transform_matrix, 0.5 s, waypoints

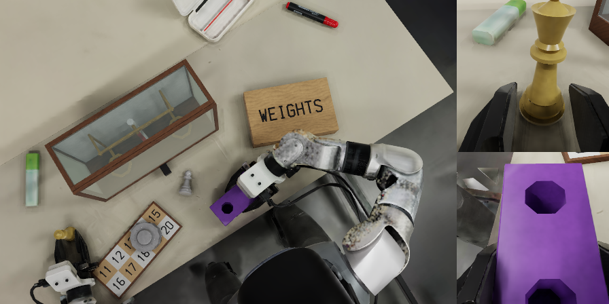R 195 -28 49, -11 82 -56, 99 12 -1, 50. L 321 315 20, 95 -24 -19, -24 -97 2, 32. Camera 151 26 952, 15 -10 -98, -54 -84 0
right matrix: -0.066 0.992 -0.106 0.195 0.561 0.124 0.818 -0.028 0.825 -0.006 -0.565 0.049; gripper: 0.050
left matrix: 0.190 -0.238 0.952 0.321 -0.023 -0.971 -0.238 0.315 0.982 0.023 -0.190 0.020; gripper: 0.032

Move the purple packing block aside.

right gripper: 0.044
left matrix: 0.172 -0.233 0.957 0.322 -0.029 -0.972 -0.232 0.316 0.985 0.012 -0.174 0.025; gripper: 0.033
